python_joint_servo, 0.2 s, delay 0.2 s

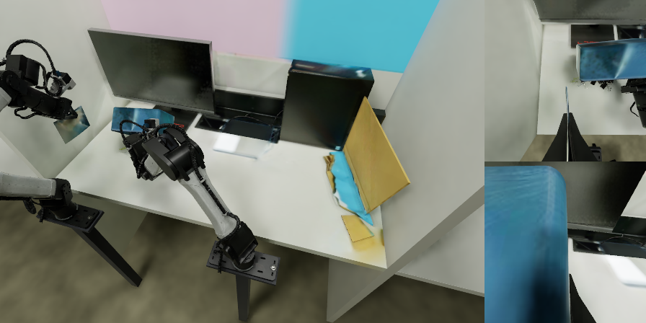R joints 64 133 76 41 61 8, 366 106 96, 99 3 -13, 5 -99 10, 2. L joints 18 58 67 -66 10 14, 240 355 239, 57 -1 -82, 0 -100 1, 2. Camera -280 -387 767, 65 18 -74, 26 -96 0
right.servo_j([1.119, 2.323, 1.335, 0.711, 1.068, 0.147])
right.gripper.move(0.002)
left.servo_j([0.307, 1.009, 1.166, -1.147, 0.178, 0.245])
left.gripper.move(0.002)

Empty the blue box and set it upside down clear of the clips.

right.servo_j([0.913, 2.055, 0.956, 0.960, 0.603, 0.060])
right.gripper.move(0.000)
left.servo_j([0.307, 1.009, 1.165, -1.147, 0.178, 0.246])
left.gripper.move(0.000)
